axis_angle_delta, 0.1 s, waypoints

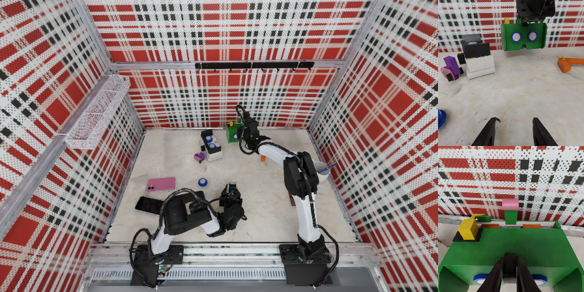R 600 -84 158, 88 10 -47, 12 -99 0, 14. L 272 -5 86, 99 -9 -14, -9 -100 -2, 41. Camera -122 51 885, 63 0 -77, 0 -100 0

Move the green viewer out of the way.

right position: 0.0 -0.1 -1.1; rotation: -0.21 0.58 0.79 1.2; gripper: 0.1
left position: 0.0 0.0 0.0; rotation: -0.73 -0.56 -0.40 0.6; gripper: 4.2
